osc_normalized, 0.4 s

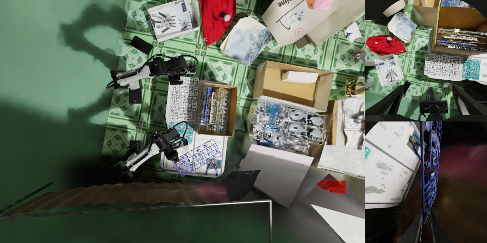R 245 -212 205, 46 -66 -60, 28 -53 80, 14. L 277 264 317, 48 0 -88, 0 -100 0, 94. Camera 199 19 1985, 5 -1 -100, 100 -1 5

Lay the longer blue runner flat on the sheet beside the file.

[-0.155, 0.149, -0.487, 0.040, 0.006, -0.498, 1.00, 0.000, 0.000, 0.000, 0.000, 0.000, 0.000, -1.00]
